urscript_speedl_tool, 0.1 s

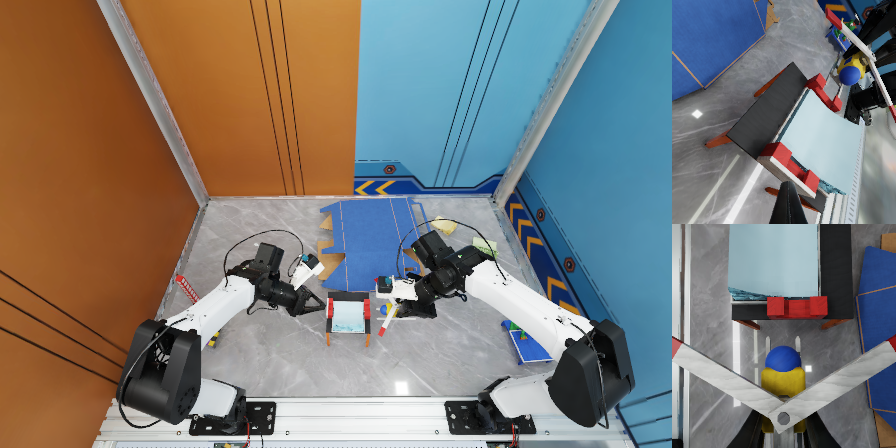R 151 737 349, -48 87 -2, 3 3 100, 28. L -48 749 364, 83 56 -2, 40 -61 -68, 0. Camera 875, -1 76 65, 100 1 0

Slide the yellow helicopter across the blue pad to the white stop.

speedl(in_tool([-0.002, -0.002, 0.002, 0.00, 0.00, 0.00]), a=5) # right
rq_move(195) # right
speedl(in_tool([-0.002, 0.004, -0.001, 0.00, 0.00, 0.00]), a=5) # left
rq_move(255) # left
